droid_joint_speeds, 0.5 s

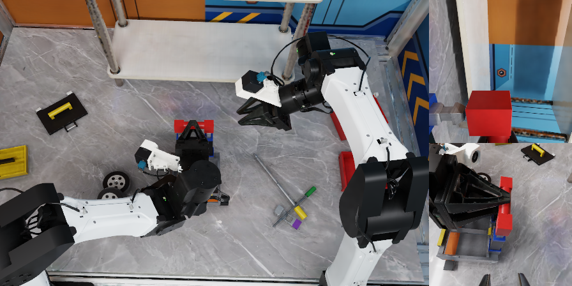R joints 9 110 100 -73 -55 -83, 354 -108 202, -7 81 -58, 100 8 0, 23. L joints -61 105 53 34 -62 -105, 343 -1 166, 99 4 -15, 15 -1 99, 16. Camera -43 -40 890, 43 -1 -90, 2 -100 2

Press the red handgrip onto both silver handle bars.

[0.00, 0.00, 0.00, 0.00, 0.00, 0.00, 0.75, -0.01, 0.08, -0.06, 0.12, -0.01, 0.00, 1.00]
